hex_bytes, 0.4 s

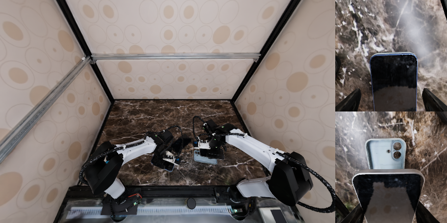R 261 709 273, 0 100 -1, 16 1 99, 71. L -6 755 233, 27 95 -13, -42 0 -91, 85. Camera 798, 0 77 64, 100 -1 0

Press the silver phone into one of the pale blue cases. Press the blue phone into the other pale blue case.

800800800800800800AD87C47FB7ED7FC6097FF5EE
